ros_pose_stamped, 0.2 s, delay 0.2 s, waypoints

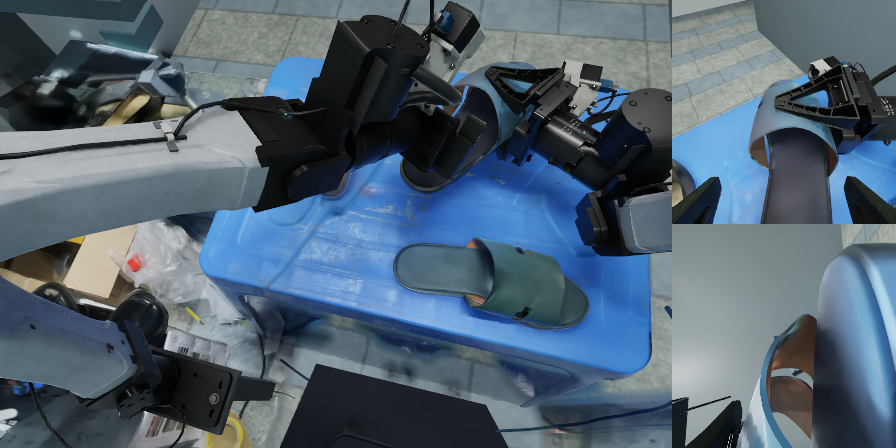R 453 -49 264, 56 83 -3, -3 -2 -100, 68. L 382 1 314, 70 -47 -53, -56 -83 0, 91. Camera 59 -2 708, 35 22 -91, 25 -96 -13
right_pose: {position: {x: 0.4531, y: -0.0494, z: 0.2645}, orientation: {x: -0.686, y: 0.214, z: -0.201, w: 0.666}}
right_gripper: {position: 0.0678}
left_pose: {position: {x: 0.3816, y: 0.0008, z: 0.3144}, orientation: {x: 0.837, y: -0.253, z: 0.464, w: 0.143}}
left_gripper: {position: 0.0914}

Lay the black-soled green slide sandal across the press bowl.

right_pose: {position: {x: 0.4502, y: -0.0438, z: 0.2620}, orientation: {x: -0.688, y: 0.207, z: -0.191, w: 0.669}}
right_gripper: {position: 0.0277}
left_pose: {position: {x: 0.3764, y: -0.0050, z: 0.3112}, orientation: {x: 0.834, y: -0.277, z: 0.453, w: 0.152}}
left_gripper: {position: 0.0918}
